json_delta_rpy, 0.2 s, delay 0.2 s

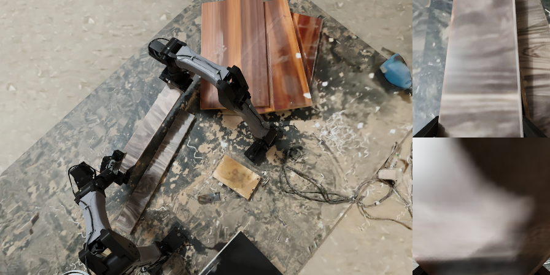R 447 -216 104, -1 12 -99, -98 -22 -2, 79. L 367 168 81, 16 -67 -72, -97 -23 -1, 79. Camera 61 -2 1062, 14 -14 -98, -72 -69 0

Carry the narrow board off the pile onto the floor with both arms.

{"right": {"position": {"x": 1.7, "y": 21.6, "z": -14.8}, "rotation": {"roll": 0.8, "pitch": 0.9, "yaw": 0.7}, "grip": 0.79}, "left": {"position": {"x": -3.1, "y": 20.6, "z": -13.8}, "rotation": {"roll": 0.4, "pitch": 0.4, "yaw": 0.6}, "grip": 0.68}}
